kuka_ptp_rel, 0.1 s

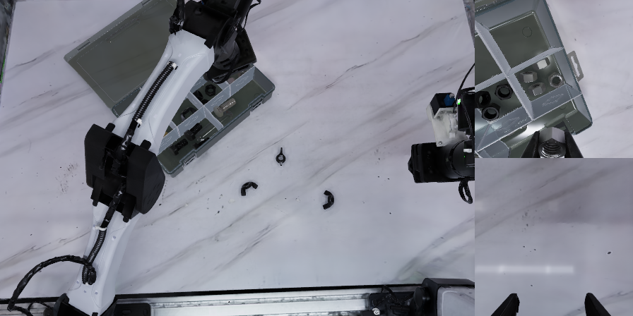R joints -4 73 55 -58 -1 -5, 252 -320 127, 25 0 -97, 2 -100 0, 59. L joints -30 142 140 -69 1 -46, 480 32 117, 28 -17 -94, 25 -94 24, 23. Camera 12 40 901, 33 -1 -94, -4 -100 0

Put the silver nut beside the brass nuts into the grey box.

R: GRIP(59.7)
L: PTP_REL {A1 -0.14, A2 1.98, A3 0.48, A4 0.71, A5 -0.29, A6 -1.32}
L: GRIP(6.3)
